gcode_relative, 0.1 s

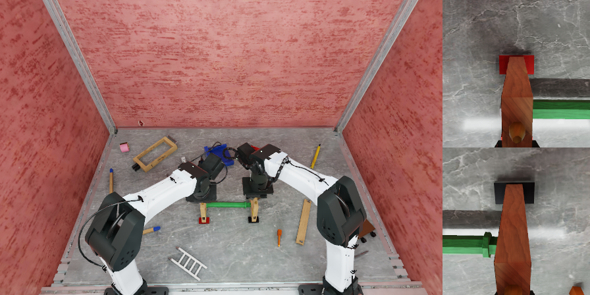R 308 -87 96, 0 -1 -100, 1 -100 1, 16. L 310 104 98, 27 -2 -96, 0 -100 2, 16. Camera -101 51 885, 63 -2 -77, -1 -100 1

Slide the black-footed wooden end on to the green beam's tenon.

T1 G91 G1 X-0.2 Y-2.3 Z0.3 A0.2 B0.0 C0.0 S0.0
T2 G91 G1 X0.0 Y0.0 Z0.0 A0.0 B0.0 C0.0 S0.0
